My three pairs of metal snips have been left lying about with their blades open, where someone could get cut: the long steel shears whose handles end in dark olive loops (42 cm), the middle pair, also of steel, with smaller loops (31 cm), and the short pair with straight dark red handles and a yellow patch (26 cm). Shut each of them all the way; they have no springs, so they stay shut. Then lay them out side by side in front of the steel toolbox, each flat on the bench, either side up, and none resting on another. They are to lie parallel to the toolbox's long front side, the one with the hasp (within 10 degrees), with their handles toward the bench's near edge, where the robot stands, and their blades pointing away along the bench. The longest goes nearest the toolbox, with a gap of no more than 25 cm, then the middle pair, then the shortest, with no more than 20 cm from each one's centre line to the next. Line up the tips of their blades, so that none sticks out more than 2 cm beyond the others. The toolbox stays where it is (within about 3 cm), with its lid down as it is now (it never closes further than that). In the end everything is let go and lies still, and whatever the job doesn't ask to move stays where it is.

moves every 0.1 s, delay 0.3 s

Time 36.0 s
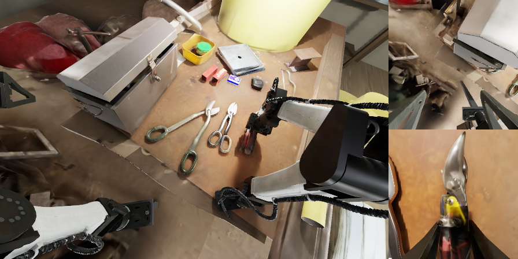C563 R586644325515597521590496456049 L397577300494589544599500512094

R497511508503500505490
R497508508504500505490
R497508508504500505490
R496508508504500505490
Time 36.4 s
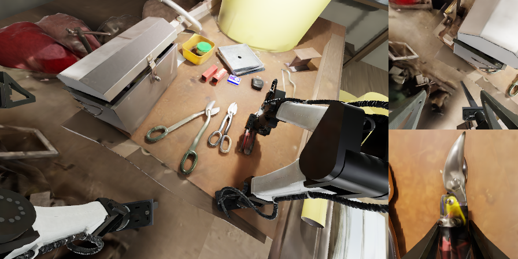C563 R586646325515597521590496456049 L397577300494589544599500512094

R497508508504500505490
R496508507503500504490
R497507505502500503490
R497507503
R496507502
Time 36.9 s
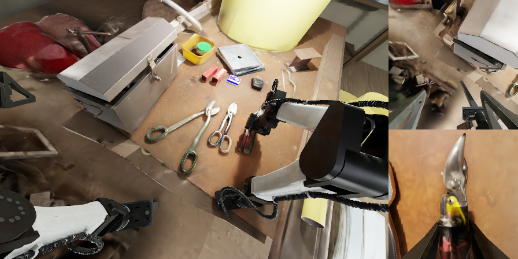C563 R586646326513596524590498456049 L397577300494589544599500512094

R496508500
R496507499498500503490
R497507498498500503490
R497507498498500503490
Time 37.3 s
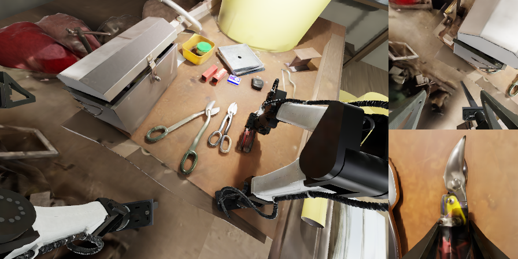C563 R586646327513596526590499456049 L397577300494589544599500512094

R496507498498500503490
R496507498498500502490
R497507497498500502490
R497507497498500502490
